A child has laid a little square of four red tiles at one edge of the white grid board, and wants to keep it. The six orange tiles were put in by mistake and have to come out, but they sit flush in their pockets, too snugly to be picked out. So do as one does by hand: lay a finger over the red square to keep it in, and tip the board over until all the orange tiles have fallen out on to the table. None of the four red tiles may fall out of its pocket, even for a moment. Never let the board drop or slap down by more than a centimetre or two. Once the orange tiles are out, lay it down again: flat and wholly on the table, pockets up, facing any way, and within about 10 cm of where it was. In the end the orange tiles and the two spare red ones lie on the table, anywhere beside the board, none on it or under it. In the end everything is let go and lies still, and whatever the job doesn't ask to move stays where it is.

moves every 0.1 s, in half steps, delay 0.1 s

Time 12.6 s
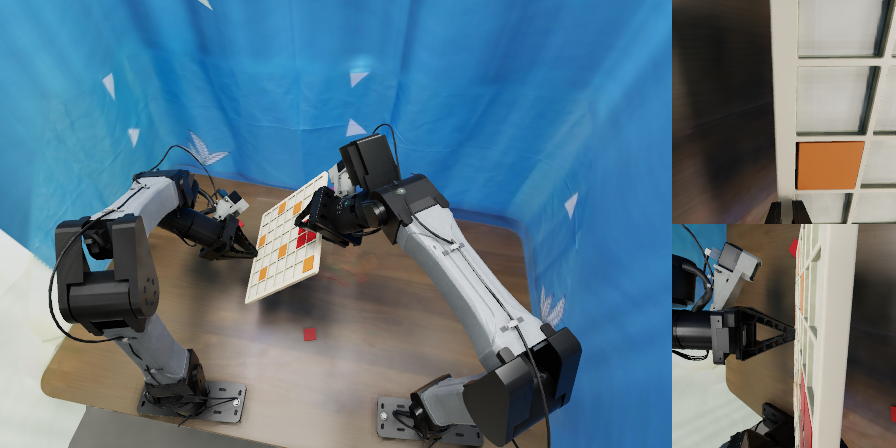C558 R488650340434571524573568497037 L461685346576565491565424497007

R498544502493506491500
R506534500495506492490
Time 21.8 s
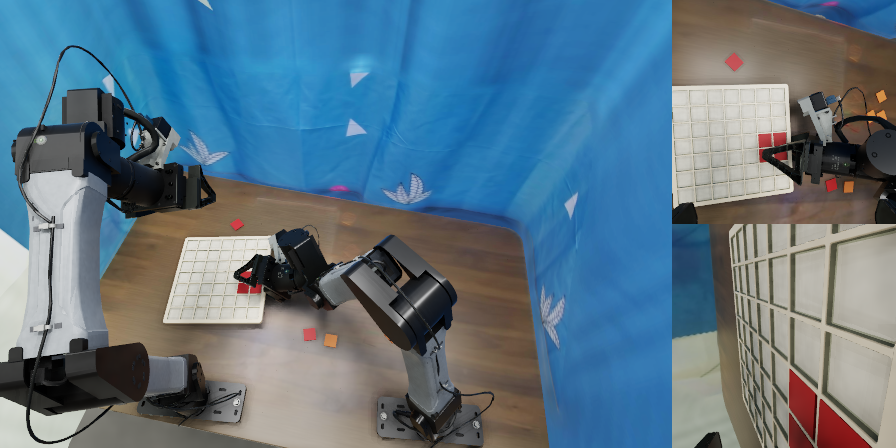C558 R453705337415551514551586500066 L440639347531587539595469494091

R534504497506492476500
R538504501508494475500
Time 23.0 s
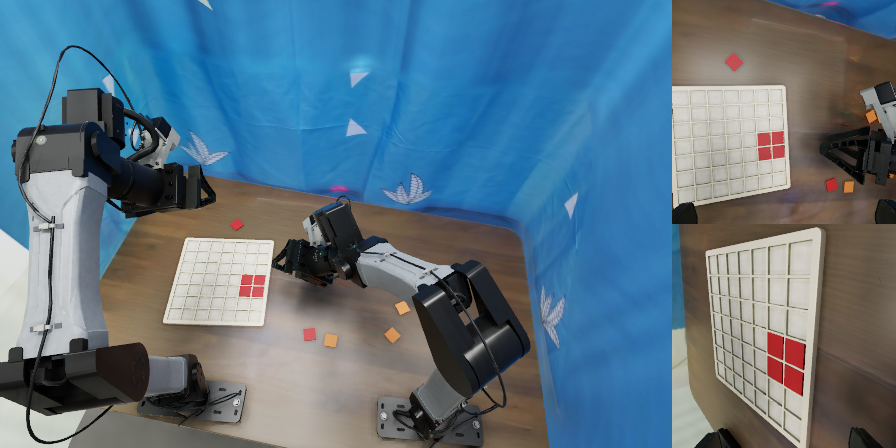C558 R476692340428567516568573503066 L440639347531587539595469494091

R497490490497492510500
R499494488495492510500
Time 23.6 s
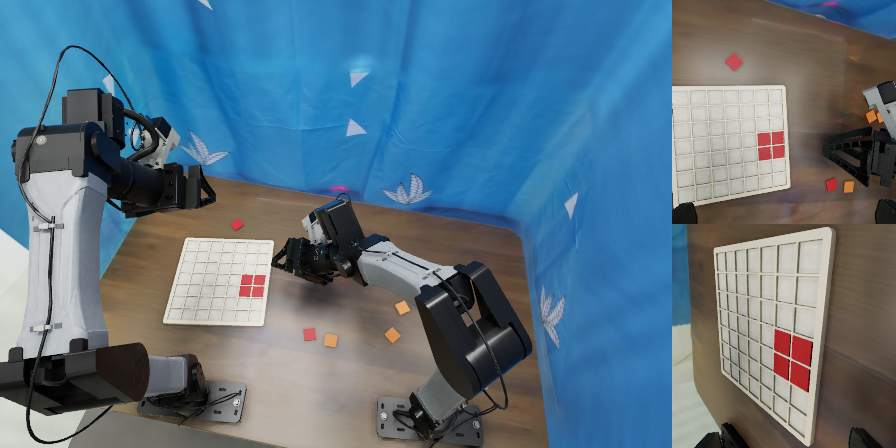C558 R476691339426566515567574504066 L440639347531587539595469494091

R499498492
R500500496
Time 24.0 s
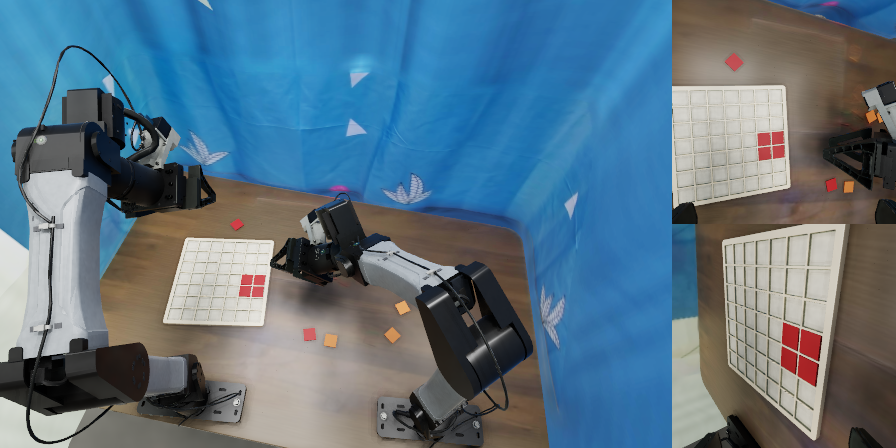C558 R476690339424564512565576505066 L440639347531587539595469494091

R502506498
R502506498
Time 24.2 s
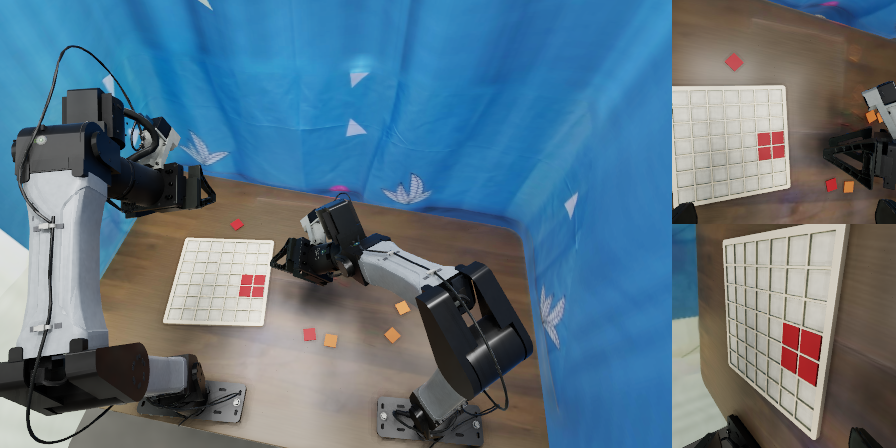C558 R476690339424564512565576505066 L440639347531587539595469494091

R502506498
R502506498
R502506498
R502506498
R502504500
hold
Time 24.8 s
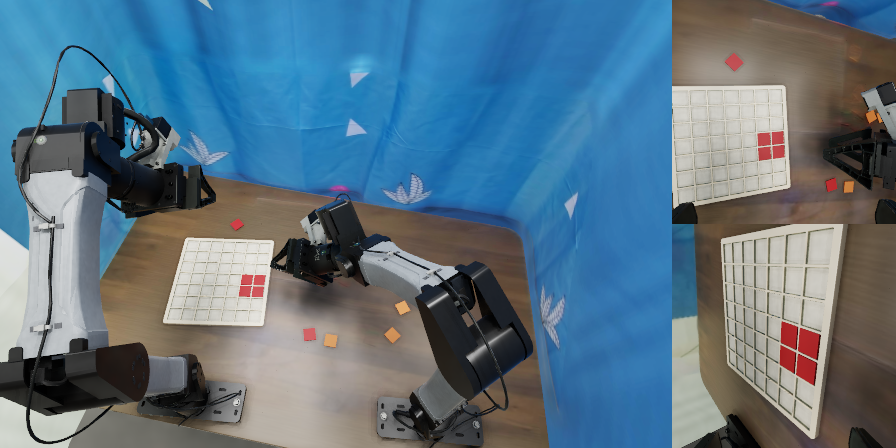C558 R476690338424564512565576505066 L440639347531587539595469494091

hold
hold
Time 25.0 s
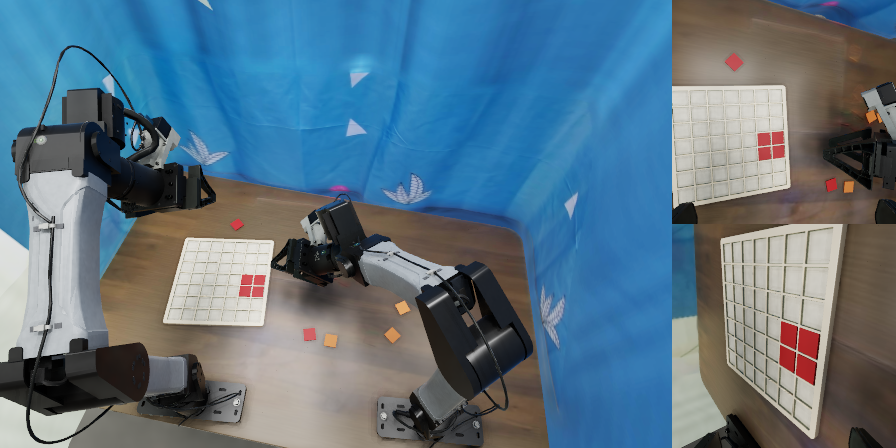C558 R476690338424564512565576505066 L440639347531587539595469494091

hold
hold
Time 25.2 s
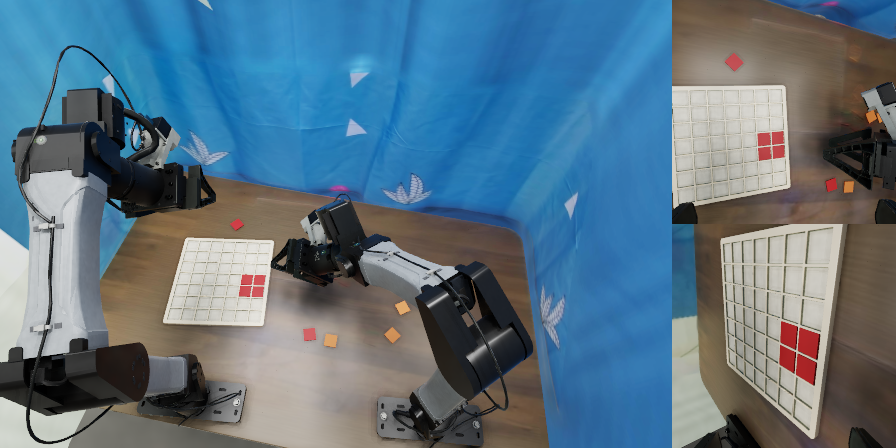C558 R476690338424564512565576505066 L440639347531587539595469494091

hold
hold
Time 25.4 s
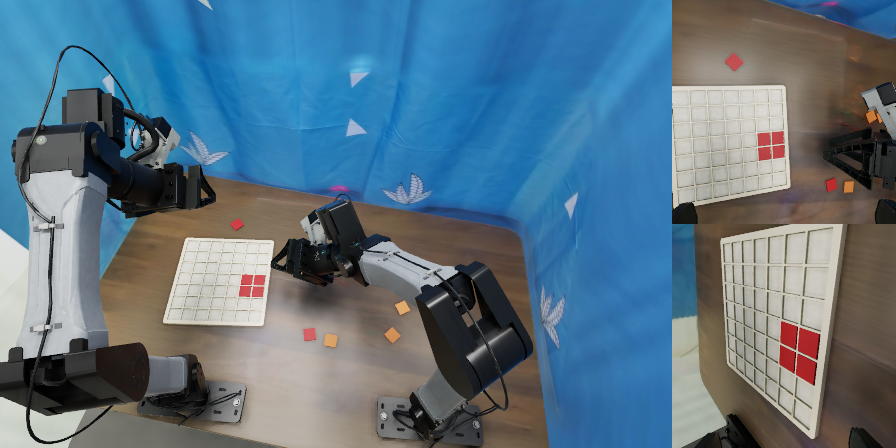C558 R476690338424564512565576505066 L440639347531587539595469494091

hold
hold
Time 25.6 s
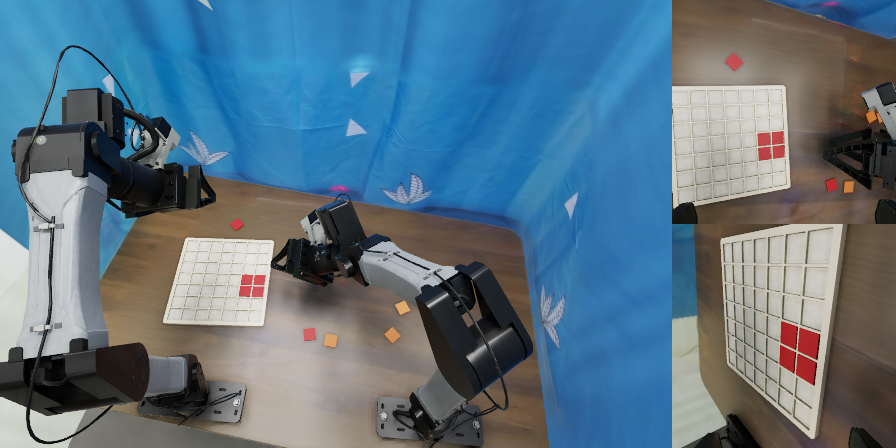C558 R476690338424564512565576505066 L440639347531587539595469494091

hold
hold
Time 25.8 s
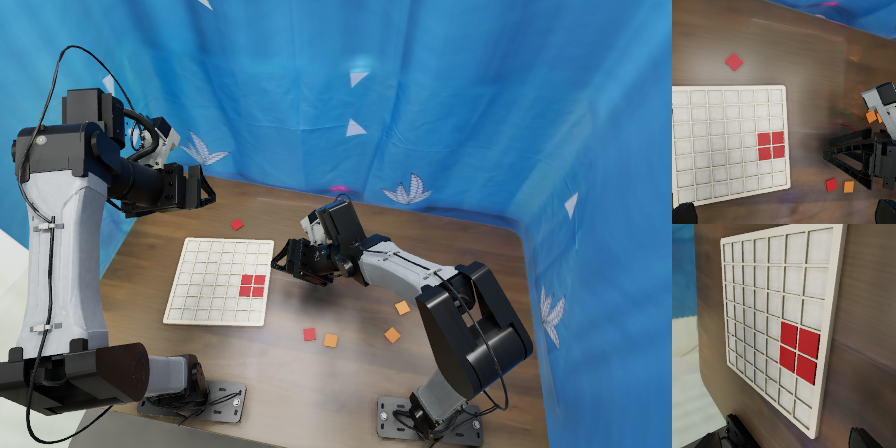C558 R476690338424564512565576505066 L440639347531587539595469494091

hold
hold
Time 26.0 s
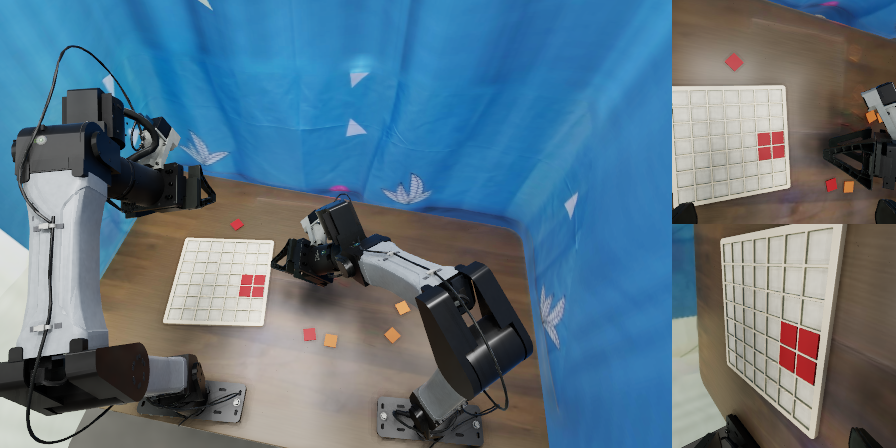C558 R476690338424564512565576505066 L440639347531587539595469494091

done
